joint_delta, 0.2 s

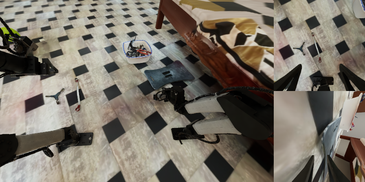R joints 23 87 12 41 10 -84, 314 -249 29, 82 17 -54, 53 10 84, 31. L joints 14 78 99 -84 7 10, 276 400 308, 48 0 -88, 3 -100 2, 94. Camera -27 -6 620, 50 -5 -86, -5 -100 3

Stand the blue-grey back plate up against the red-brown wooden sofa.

R498565511573489483501
